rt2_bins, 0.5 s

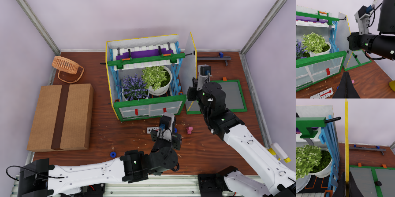R 387 -187 241, 92 10 -37, 10 -99 -1, 5. L 205 -82 263, 88 -43 -21, -39 -89 22, 0. Camera 9 11 875, 42 0 -91, -2 -100 -1

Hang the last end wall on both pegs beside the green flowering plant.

0 128 129 128 127 127 127 250 128 128 128 128 128 128 255
